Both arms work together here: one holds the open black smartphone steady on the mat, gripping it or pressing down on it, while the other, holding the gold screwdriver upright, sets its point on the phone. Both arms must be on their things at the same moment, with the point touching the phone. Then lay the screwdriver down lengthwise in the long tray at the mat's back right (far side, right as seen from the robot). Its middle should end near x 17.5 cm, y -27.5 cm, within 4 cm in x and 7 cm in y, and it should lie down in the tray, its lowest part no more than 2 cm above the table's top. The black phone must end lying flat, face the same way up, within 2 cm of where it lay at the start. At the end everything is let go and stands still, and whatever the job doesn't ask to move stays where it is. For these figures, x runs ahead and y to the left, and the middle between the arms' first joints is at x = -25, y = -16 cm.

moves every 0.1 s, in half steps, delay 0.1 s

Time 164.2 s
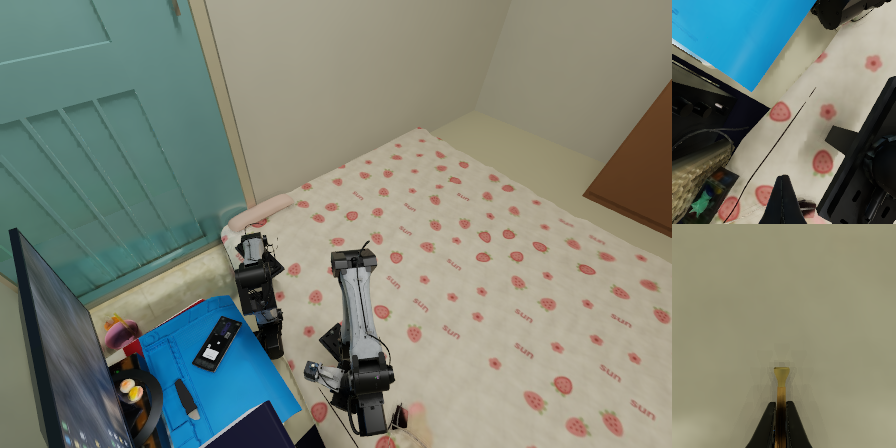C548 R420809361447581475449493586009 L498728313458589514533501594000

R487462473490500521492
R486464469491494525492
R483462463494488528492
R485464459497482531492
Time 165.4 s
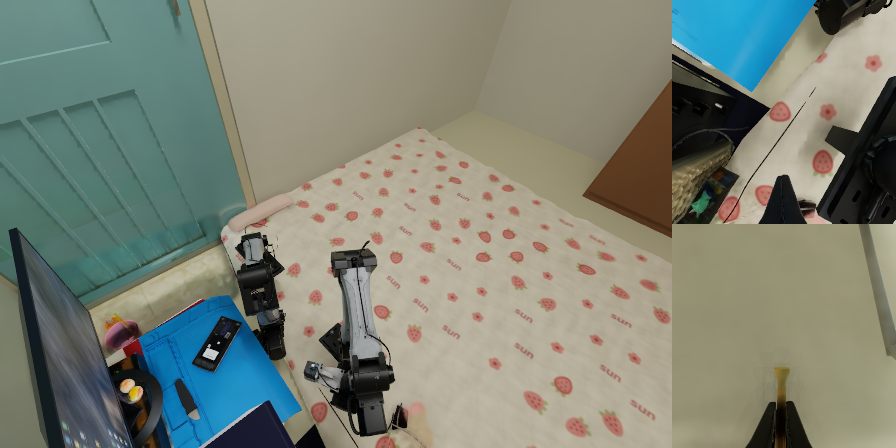C548 R415805360434570473436465568009 L498728313458589514533501594000

R490464450495478535492
R492462452497478534492
R492462455498480535492
R492460458500480534492
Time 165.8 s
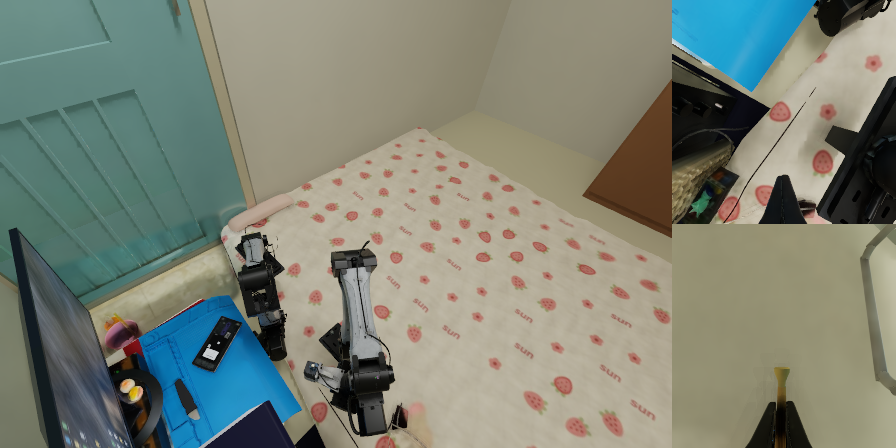C548 R414803357430564469432454557009 L498728313458589514533501594000

R495460458500480534492
R496460459501480533492
R496460459501482533492
R497464463496488527492
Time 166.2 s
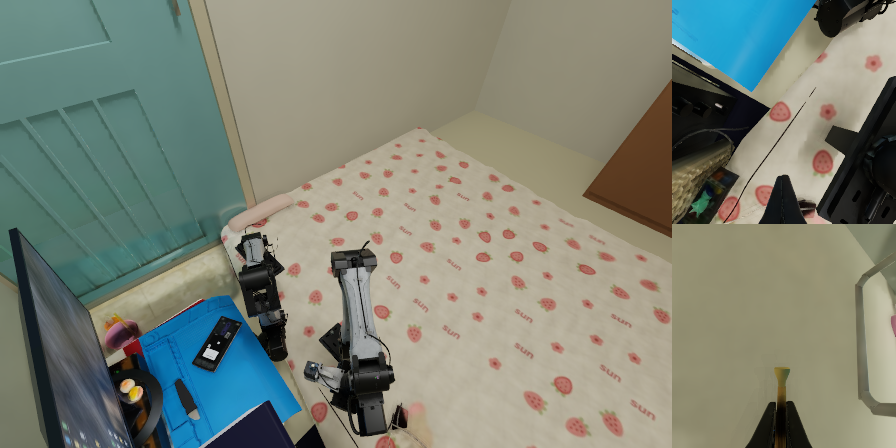C548 R414801355427560466432442545009 L498728313458589514533501594000

R496468465490494521492
R497470469484498515492
R497472469483500514492
R499474470482502513492
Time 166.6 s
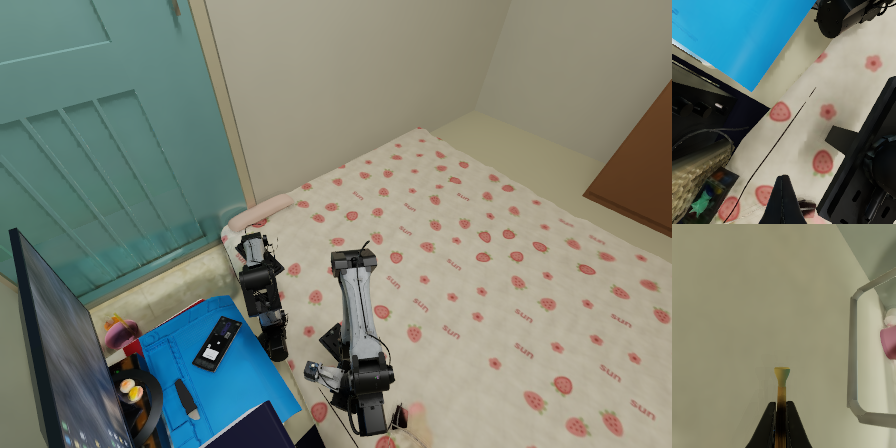C548 R413800354426558465433437538009 L498728313458589514533501594000

R499474470482502510492
R499476470482502510492
R499476473482502510492
R499476473482502510492
R499476473482502510492
R499476473482502510492
R499476473482502510492
R499476473482502510492
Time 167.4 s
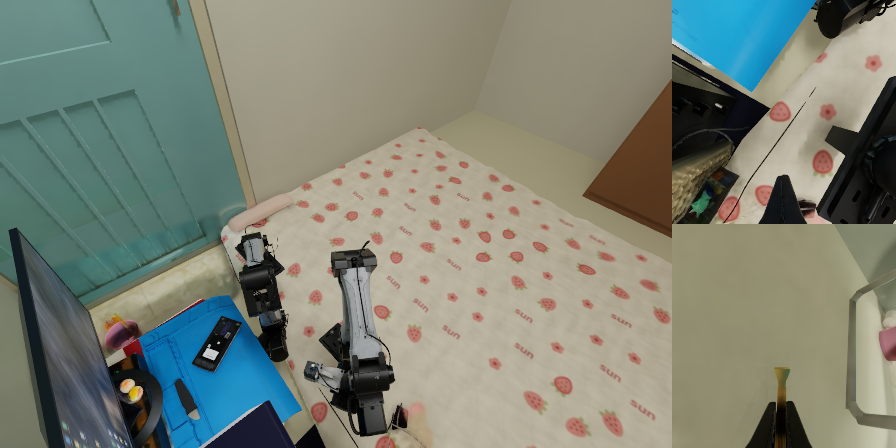C548 R413800354426557465433436538009 L498728313458589514533501594000

R499478476483502508492
R499484482487502507492
R497490489491502506492
R497494494496502504492
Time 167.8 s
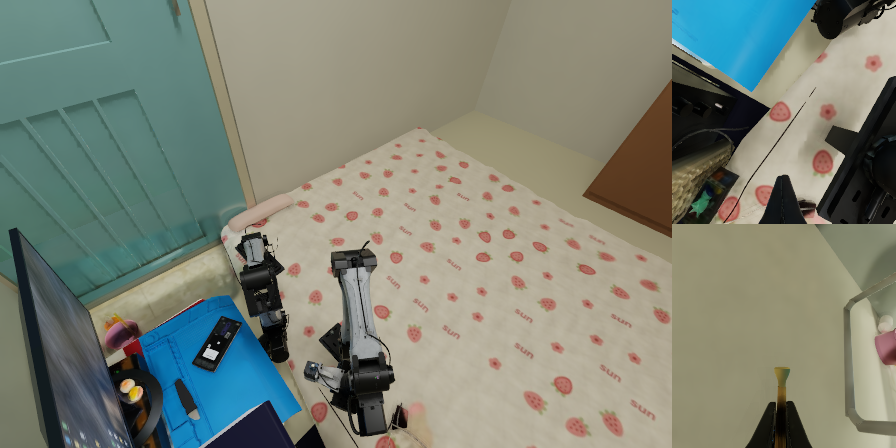C548 R413797351424553462435437542009 L498728313458589514533501594000

R497496497
R499496499
R499496499
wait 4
R499492496500498506492
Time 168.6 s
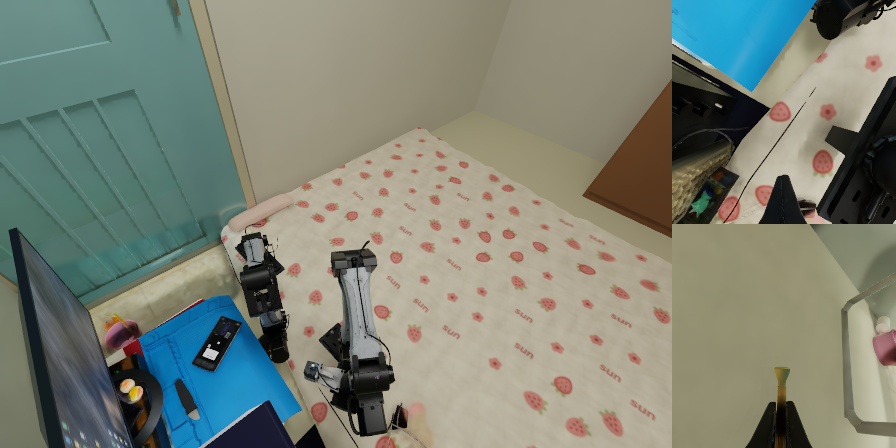C548 R413797351423551462436437543009 L498728313458589514533501594000

R500486494504494510492
R501482493506492514492
R501480490510490516492
R501478490510490516492
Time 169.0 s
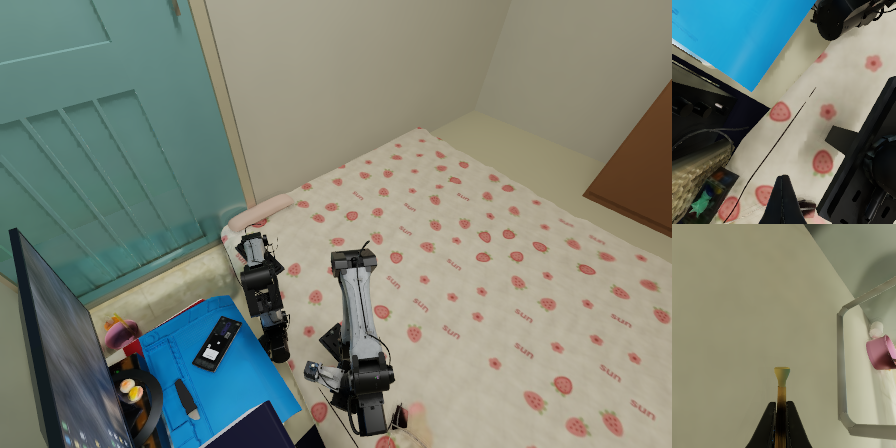C548 R413796351422549461438433540009 L498728313458589514533501594000

R501476490510490516492
R504474487513488516492
R507474484515486516492
R509472483518484516492
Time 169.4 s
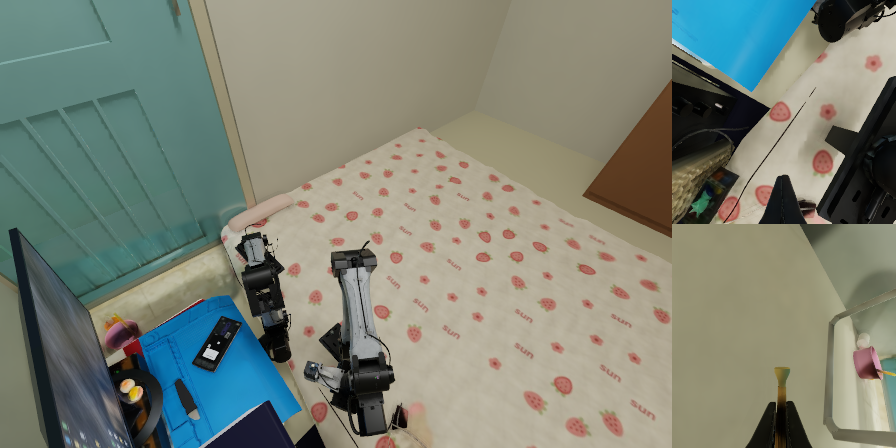C548 R413794350420545460441425531009 L498728313458589514533501594000

R510472479520482514492
R513470476521480513492
R514468472520480511492
R517466469518478510492
